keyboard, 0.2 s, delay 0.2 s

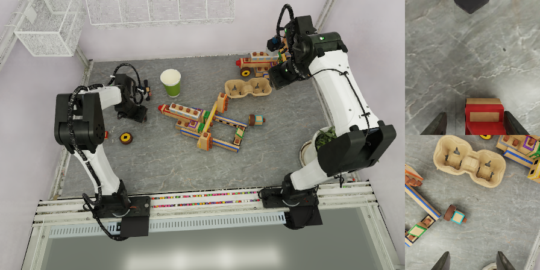R 242 579 512, -7 91 40, 91 -11 41, 45. L -297 830 532, 9 97 23, 94 -1 -33, 53. Camera 844, -2 88 47, 100 2 0

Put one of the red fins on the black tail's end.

-
